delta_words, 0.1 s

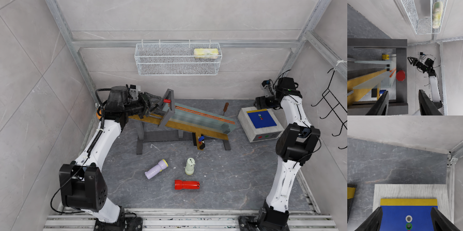R 489 735 688, -9 80 59, 99 0 16, 68. L -73 572 547, 77 31 56, 36 -93 2, 44. Camera 896, 0 77 63, 100 0 0

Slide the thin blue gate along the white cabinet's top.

R right 3 down 25 away 22 tipaway 1 cw 1 tipleft 1 open 1 L open 1
